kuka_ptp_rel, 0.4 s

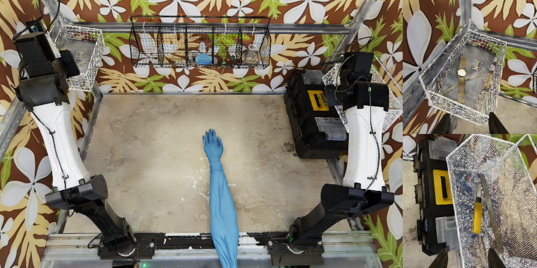R joints -8 96 122 -70 23 -16, 393 -425 388, 58 -48 -66, -19 -87 46, 39. L joints 18 102 138 -57 -3 -2, 444 457 484, 86 35 -37, 37 -93 -1, 39. Camera -118 50 943, 54 -2 -84, -1 -100 1

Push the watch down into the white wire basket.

END
